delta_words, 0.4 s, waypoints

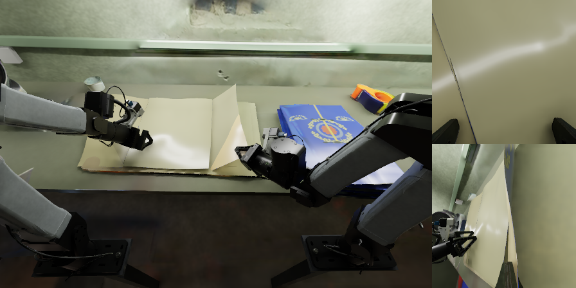R 76 463 383, -60 30 74, 53 85 9, 2. L -274 504 472, 28 79 55, 92 -5 -39, 92. Camera 536, 1 75 66, 100 -1 0

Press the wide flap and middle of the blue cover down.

R right 9 up 2 near 3 tipaway 2 ccw 2 close 2 L left 16 up 23 away 8 tipaway 4 ccw 1 open 1
